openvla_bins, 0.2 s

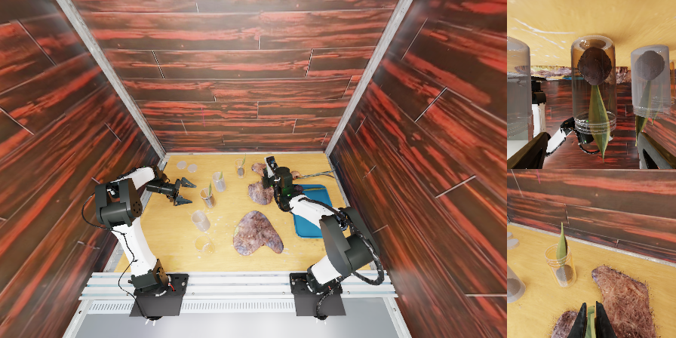R 57 7 784, -39 -47 79, 91 -32 26, 9. L -309 126 785, 91 27 33, 2 -79 61, 82. Camera 797, -1 -64 -77

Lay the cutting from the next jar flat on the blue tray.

127 124 124 133 126 129 0 133 130 129 126 128 127 230
